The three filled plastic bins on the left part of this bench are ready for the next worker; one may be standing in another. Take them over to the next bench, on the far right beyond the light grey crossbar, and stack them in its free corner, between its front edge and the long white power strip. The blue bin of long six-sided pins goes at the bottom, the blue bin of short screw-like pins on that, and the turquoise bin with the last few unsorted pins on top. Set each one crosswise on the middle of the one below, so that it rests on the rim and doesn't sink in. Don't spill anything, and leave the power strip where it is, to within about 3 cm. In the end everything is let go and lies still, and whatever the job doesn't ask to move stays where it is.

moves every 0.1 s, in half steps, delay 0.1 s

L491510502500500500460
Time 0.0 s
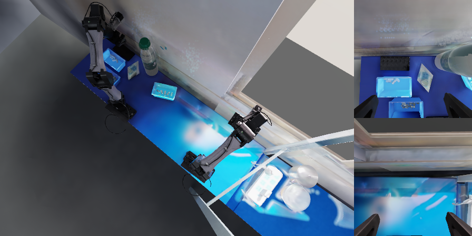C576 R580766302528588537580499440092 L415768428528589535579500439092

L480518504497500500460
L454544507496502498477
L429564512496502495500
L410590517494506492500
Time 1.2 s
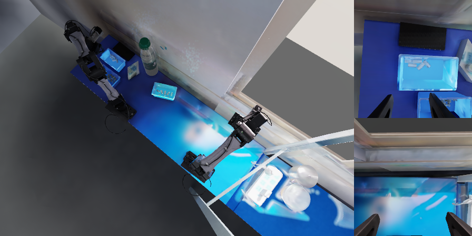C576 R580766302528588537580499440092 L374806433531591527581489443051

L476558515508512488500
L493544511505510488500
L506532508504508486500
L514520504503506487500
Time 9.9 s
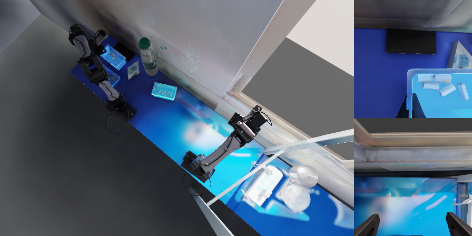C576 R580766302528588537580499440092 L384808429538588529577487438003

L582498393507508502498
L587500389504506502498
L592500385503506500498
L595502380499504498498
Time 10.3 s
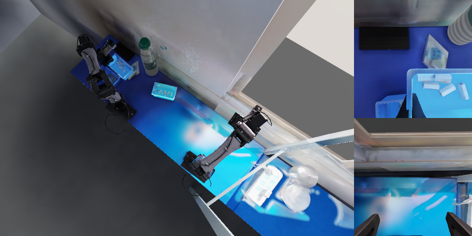C576 R580766302528588537580499440092 L398804411537587532574493433003

L600508373493506495498
L600514370489506493498
L596522378486510493498
L591526388483512496498
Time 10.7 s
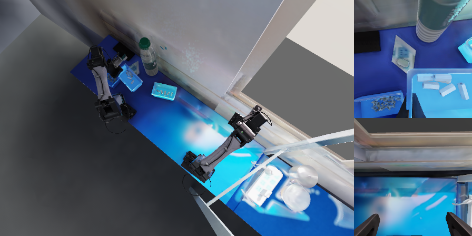C576 R580766302528588537580499440092 L415801392539586533568497427003

L578526409482512497498
L563526429482510500498
L553524451483504501498
L550522466486502502498
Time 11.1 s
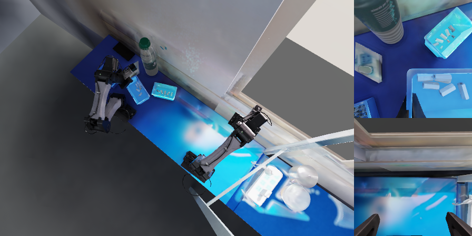C576 R580766302528588537580499440092 L429801375546586523553494416003

L553518479493502501498
L560514491497500500498
L574510498502500499498
L587508501505498496498
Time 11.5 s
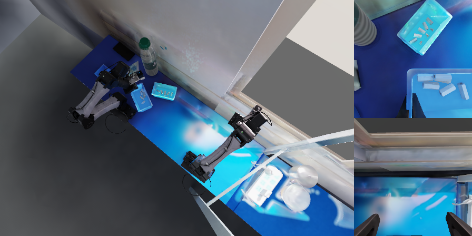C576 R580766302528588537580499440092 L437803365546588510541489410003

L607510497505496496498
L623510491506494495498
L644510479509492492498
L662506469510490487498
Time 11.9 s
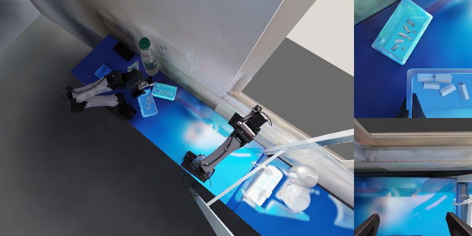C576 R580766302528588537580499440092 L449805357542591503531489405003

L677500462510488481498
L688492461510486474498
L691498461507484471498
L690506459506484469498
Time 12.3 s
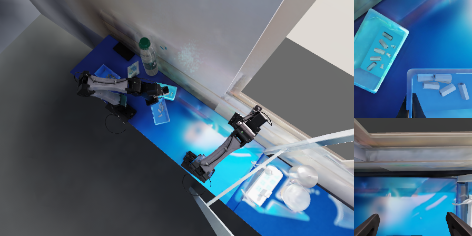C576 R580766302528588537580499440092 L469810347536593503527493404003

L678518467504484471498
L667526473504486473498
L643532485504486473498
L629534489505488475498
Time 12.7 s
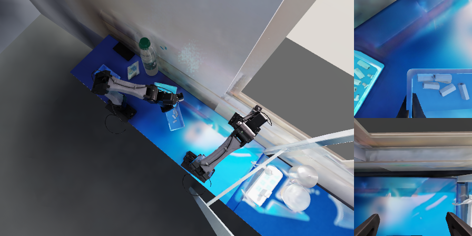C576 R580766302528588537580499440092 L489817340537593505530493405003

L603534495505488475498
L588532497505490478498
L572522502505490478498
L561514504505492481498
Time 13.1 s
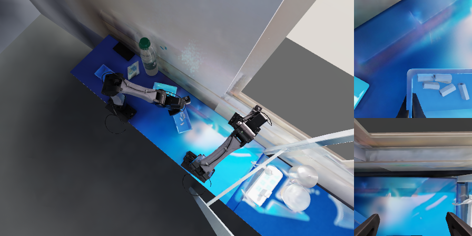C576 R580766302528588537580499440092 L498824338539592506533492406003

L552504506505492481498
L546500509506494482498
L543500508506494482498
L540500508506494485498
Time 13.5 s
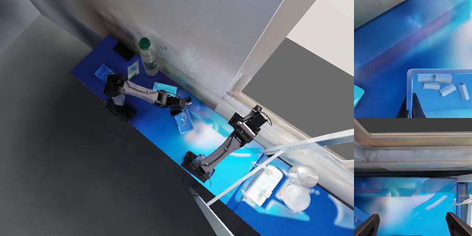C576 R580766302528588537580499440092 L500825338540591506534491406003

L538502508506496485497
L538502508506496485498
L538502508506496485498
L538502508506496485498
L536502509507496486497
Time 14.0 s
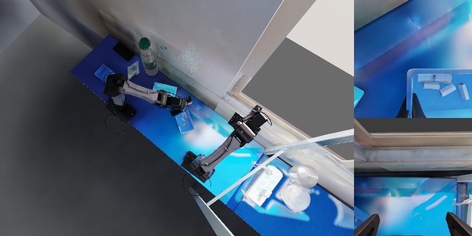C576 R580766302528588537580499440092 L501825338541591506534491406003

L535504507507496486497
L535502507507496486497
L535504507507496486497
L535504507505496488497
L536504509505496488497
L536504509505496488497
L536504509507496486498
L536502509507496486497
L536502509506496485497
L536502509504496486498
L536502509504496486497
L533502509505496488497
L533502509505496488497
L533502509505496488498
L533502509505496488497
L533502509505496488498
L533502509504496486497
L529496507503496487498
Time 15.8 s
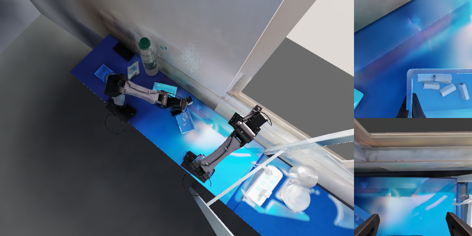C576 R580766302528588537580499440092 L502826338542590508534492406003

L524494504501498489498
L515494503501498492498
L514496504502498493497
L513496503501498494497
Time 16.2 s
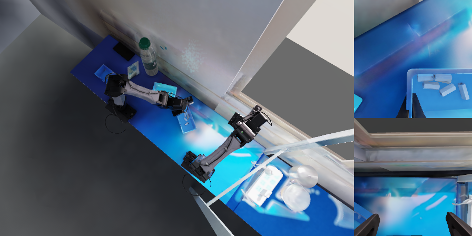C576 R580766302528588537580499440092 L504826338544589509535492407003

L513498503501498494498
L511498501501498494498
L511498501501498494497
L514502501
L515508503
L515512503
L517514504499498496497
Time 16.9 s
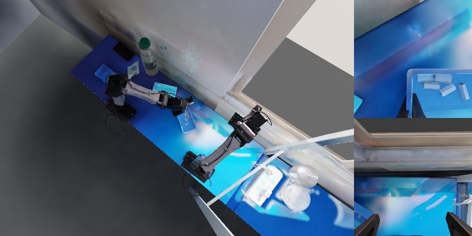C576 R580766302528588537580499440092 L504826339544589509535492407003

L514516504
L511520504
L510518502
L507522502
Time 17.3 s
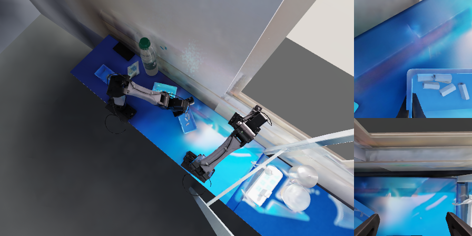C576 R580766302528588537580499440092 L506828338545589509535492407003

L503526503
L500530503
L497534505
L495534504
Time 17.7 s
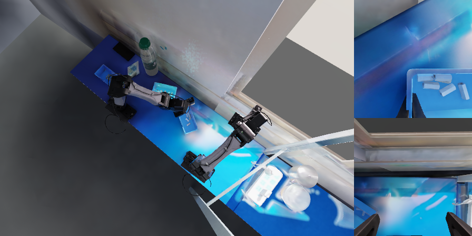C576 R580766302528588537580499440092 L507829338546588509535492407003

L497534505
L495534504
L497534505
L494534505
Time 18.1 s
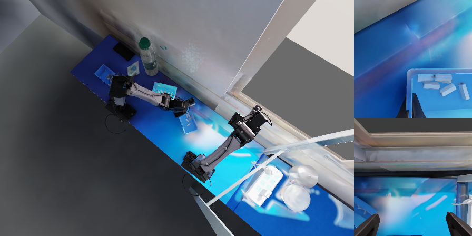C576 R580766302528588537580499440092 L507832338546588509535491407003

L491540508
L488544507
L500500500500500500498
L500500500
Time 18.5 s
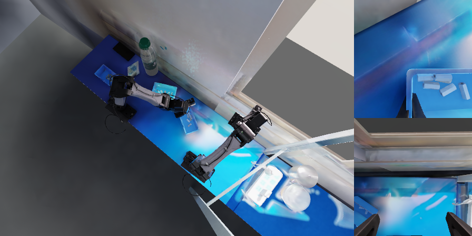C576 R580766302528588537580499440092 L508832338548587508535490407003

hold
L498502504
R490508503500496500460 L498502504500500500533
R482514507498492501460 L498502504500498500533
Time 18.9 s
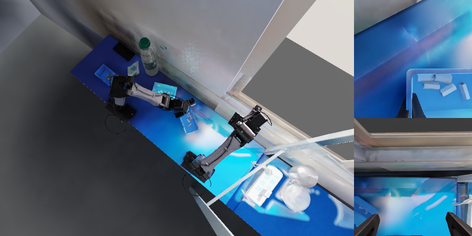C576 R580766302528588537580499440082 L508832338548587508534490407008

R456534513500480503477 L495490504500500500523
R433544522503468503500 L495476504
R406560531505454503500 L490438503501500502515
R391566541508444504500 L483402501501500502514
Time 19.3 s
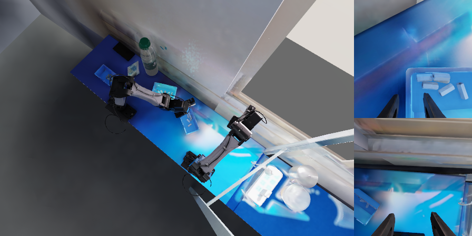C576 R573774303521591536585501448050 L509831338548587508535490407038

R383574547509438505500 L437394524495500504508
R383578550511436507500 L388406546491502508500
R383578550514436507500 L342446564487504516500
R385578549515436508500 L319488573489506525500
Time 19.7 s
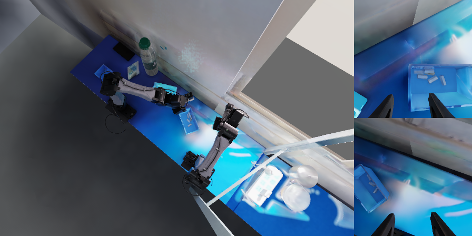C576 R554789308504592538597505477050 L504813341554584506535485408049

R392570548516440507500 L311516564490510529500
R400564549518444509500 L312520555490514526500
R415556545519450507500 L315518553491512523500
R426550543519454507500 L317516548492512522500
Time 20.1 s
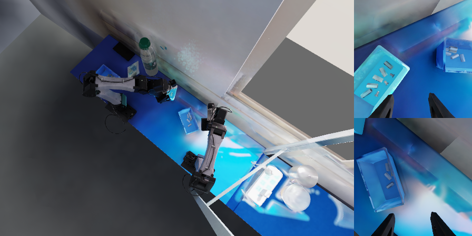C576 R536804313488592537599510507050 L479808356549587506540483410049

R444544539518462506500 L320522540494512524500
R457540536515466506500 L323528530494512524500
R470530530511474504500 L334530516494512524500
R479522525509480505500 L348530502492514522500
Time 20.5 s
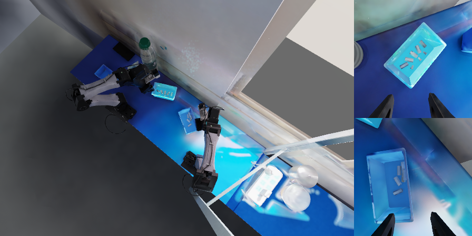C576 R529812317480590539596511524050 L454806370545588512549486414049

R483510517508484504500 L370530491491516520500
R485506510505488506500 L386530485491514518500
R487504506504490505500 L402526485490514513500
R487504503501492504500 L414522488492514509500
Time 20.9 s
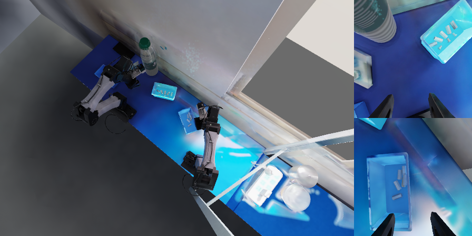C576 R528813319478589540595510529050 L433807377536592517557493418049

R488506502501494504500 L420518494491512505500
R487506500499494506500 L426512499494514502500
R487506500499494506500 L425510507492512499500
R487506500499494506500 L424506519496512495500
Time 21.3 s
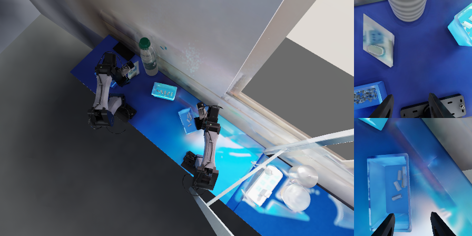C576 R528813319478589541595510530050 L416809382527594520565497424049

R487506500499494506500 L411506530498508491500
R487504500501494504500 L400508539503506487500
R489504499501494504500 L392510551506506485500
R492502499 L388512562511504485500
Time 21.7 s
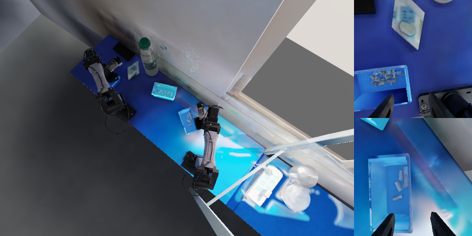C576 R527814319476588540595511530050 L397811389525595517572493431049

R494502499 L390514565516504484500
R494502499 L396512563517502483500
R496502498 L413510554516500482500
R496502498 L427508547515498480500
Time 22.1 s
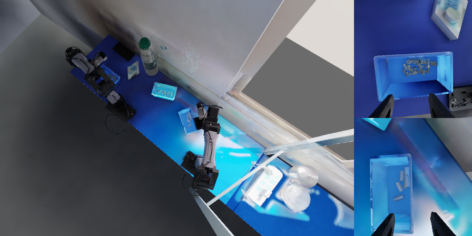C576 R527814319476588540594512531050 L375814399528594520575491435049

R497502500 L450502537515498480500
R497502500 L465500529512496477500
R496502498 L486496517509496477500
L502496509509498477500
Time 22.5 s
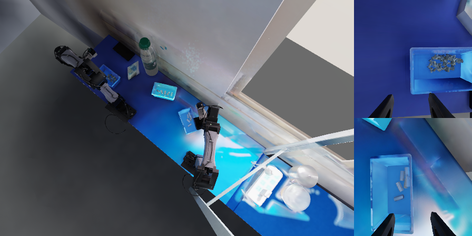C576 R527814319476588540594512531050 L361815405530592525578492438049

R497502500 L521494501506500476500
R497502500 L529494497505502478500
L532496494503502479500
R497502500 L533498493502502480500
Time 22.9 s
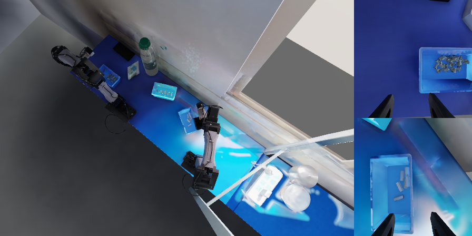C576 R527814319476588540594512532050 L359815407530591528579492439049

R497502500 L532498492502502480500
L532498492502502480500
L532498492502502480500
L532498492502502480500
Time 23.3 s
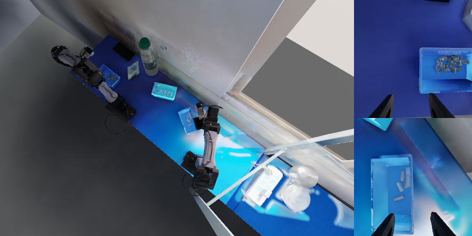C576 R527814320475588540594512532050 L359815407531591528579492439049

L532498492502502480500
L531498490500502482500
L526500491497502484500
L519502492498500488500
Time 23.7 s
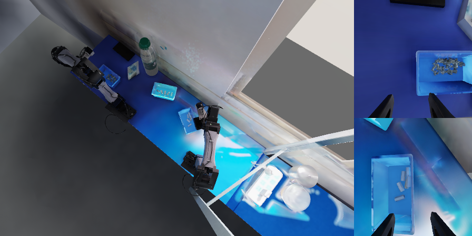C576 R527814319475588540594512532050 L360814407535589529578490438049

L515504493498500491500
L513502494498500494500
L512502493498500494500
L512504493498500494500
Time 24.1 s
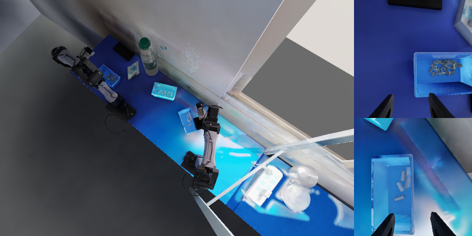C576 R527814319475588540594512532050 L361814407536588529578489438049

L512504493498500494500
L512504493498500494500
L512504493496500495500
L512504493496500495500
L511504491496500495500
L512504493496500495500
L511504494496500495500
L509504492496500495500
L509504492
R497506503 L512510495
R495514507 L514518498
R492530515 L519536505
R486544524 L523554509
R486554530 L523566518
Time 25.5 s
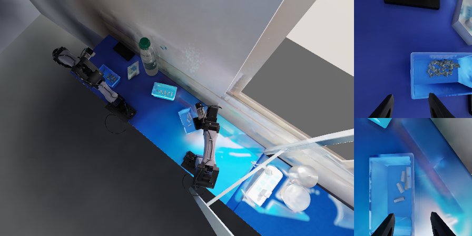C576 R525817320474588539593513534050 L363816406538588528577486438049

R488554536 L520570527
R492548538506506498500 L514566530
R495542538507506496500 L509560529504496505500
R500532534506506495500 L506550526504494505500
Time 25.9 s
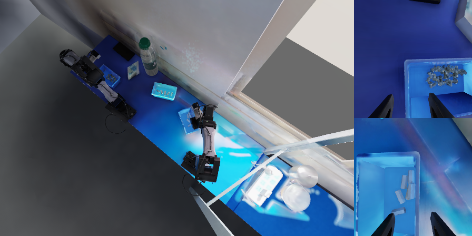C576 R522827323471589536592515536050 L367826407540588526576484437049

R503526532506508495500 L504542523503494503500
R506516526506508495500 L504532520503494503500
R507512518503508495500 L503526516
R507506512503508495460 L503518513501496502460
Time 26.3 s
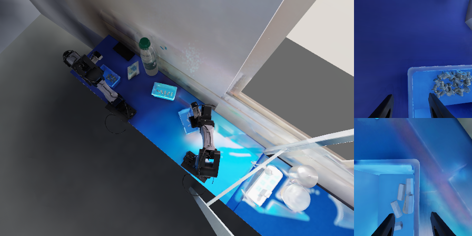C576 R521832326471588538592515536050 L368831409539588527577485437049

R509504508501508494460 L503514510501496502460
R509502505501506494470 L502512509500498500469
R509502505499506496489 L504510507500498500489
R508502504499506496500 L502510506
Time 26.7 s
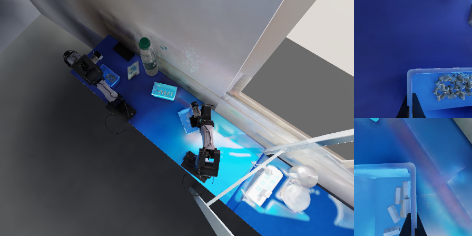C576 R521832327471587539592514536003 L368832410539588528577486438003

R508502504499506496500 L504510507
R508502504499506496500 L502510506
R508494504499506496498 L502502506
R508486504499506496498 L502496506
R510464502499506496498 L502472506
R510442502499506496498 L502450506
